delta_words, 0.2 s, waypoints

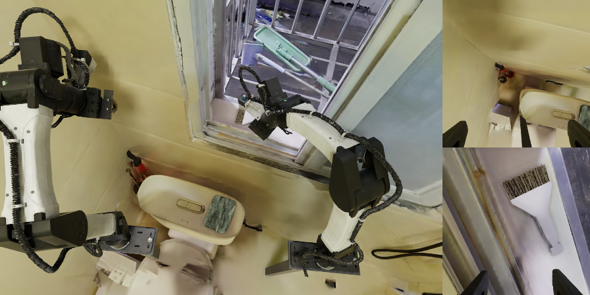R 145 777 488, -14 91 38, 63 -22 75, 58. L -313 561 407, 6 87 50, 99 -1 -11, 94. Camera 869, 1 89 46, 100 -1 0

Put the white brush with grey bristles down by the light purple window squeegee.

R left 1 down 18 away 32 tipnear 4 ccw 7 tipright 2 open 1
